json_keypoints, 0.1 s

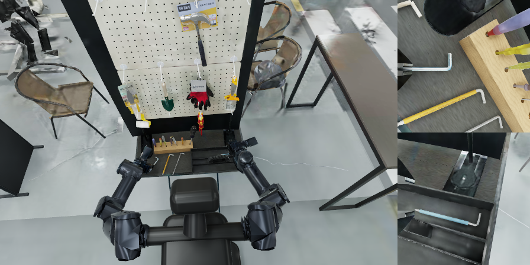R 567 -227 128, 44 12 -89, -86 -23 -46, 35. L 519 279 42, 42 -25 -87, -54 -84 -1, 4. Camera -159 -25 1448, 55 -1 -84, -6 -100 -3
{"right": {"points": [513.7, -241.5, 234.6, 590.4, -220.9, 140.6, 543.6, -233.6, 115.5]}, "left": {"points": [469.5, 310.0, 147.2, 512.7, 269.4, 42.2, 525.8, 289.5, 42.5]}}

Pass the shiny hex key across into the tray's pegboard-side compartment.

{"right": {"points": [503.5, -222.1, 242.6, 583.3, -194.9, 152.3, 535.5, -212.0, 123.7]}, "left": {"points": [466.2, 295.5, 159.5, 511.8, 256.2, 55.2, 522.8, 272.9, 55.6]}}
